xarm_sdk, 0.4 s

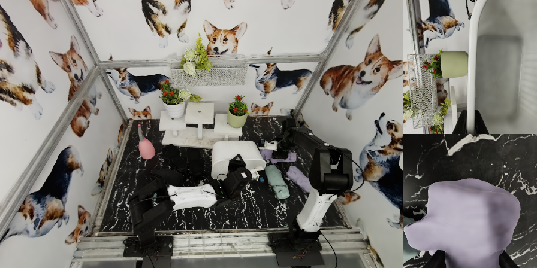R 411 -322 67, 26 10 -96, 94 -25 23, 48. L 296 -88 213, 93 -30 -22, -22 3 -98, 6. Camera -125 72 885, 64 0 -76, -3 -100 -2
right.set_servo_cartesian([411.4, -322.2, 66.5, 166.8, -9.0, 77.3])
right.set_gripper_position(455)
left.set_servo_cartesian([295.5, -88.5, 213.1, -102.4, -2.2, -107.7])
left.set_gripper_position(58)

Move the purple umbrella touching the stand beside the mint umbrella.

right.set_servo_cartesian([421.4, -322.0, 69.5, 165.2, -9.5, 78.0])
right.set_gripper_position(393)
left.set_servo_cartesian([295.0, -94.5, 215.1, -101.8, -3.0, -108.6])
left.set_gripper_position(0)
